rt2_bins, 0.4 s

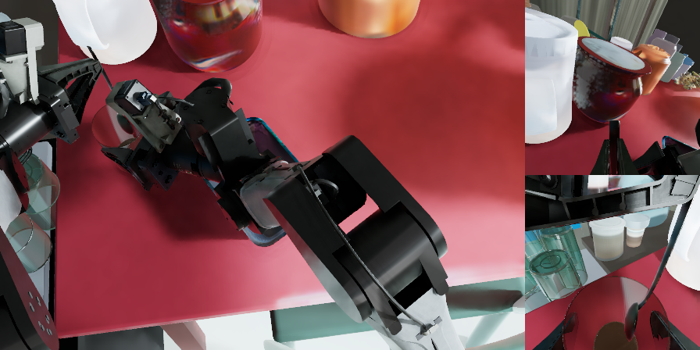R 467 192 73, 51 82 -26, 85 -53 -2, 66. L 510 209 163, 70 -70 -17, -64 -71 28, 8. Camera -4 -4 866, 43 2 -90, -11 -99 -8

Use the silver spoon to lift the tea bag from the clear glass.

0 128 128 128 128 128 128 184 128 128 123 129 125 128 255
